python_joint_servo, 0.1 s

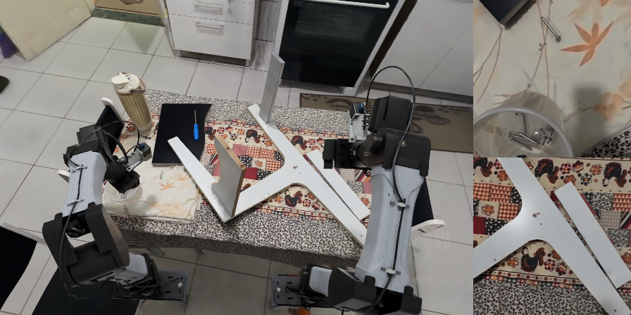R joints -12 78 99 -83 -6 -11, 282 -271 309, 48 1 -88, 2 -100 0, 92. L joints 24 86 65 -60 12 62, 279 316 116, 23 -13 -96, -62 -78 -4, 37. Camera -86 -3 891, 52 0 -86, 4 -100 2
right.servo_j([-0.204, 1.355, 1.726, -1.448, -0.105, -0.193])
right.gripper.move(0.092)
left.servo_j([0.417, 1.499, 1.134, -1.041, 0.211, 1.081])
left.gripper.move(0.037)

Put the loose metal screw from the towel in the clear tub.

left.servo_j([0.296, 1.599, 1.245, -1.061, 0.104, 0.717])
left.gripper.move(0.025)
